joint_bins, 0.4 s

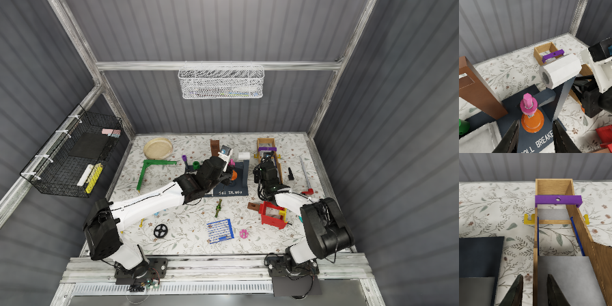R joints 17 86 38 15 17 10, 404 -222 112, 85 -2 -53, -2 -100 0, 24. L joints -53 94 74 -11 -21 -11, 338 -51 240, 76 -44 -48, -50 -86 -1, 33. Camera -119 -55 894, 63 0 -78, -1 -100 -1

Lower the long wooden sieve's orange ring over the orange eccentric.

128 128 128 128 128 128 68 132 135 131 128 131 130 95
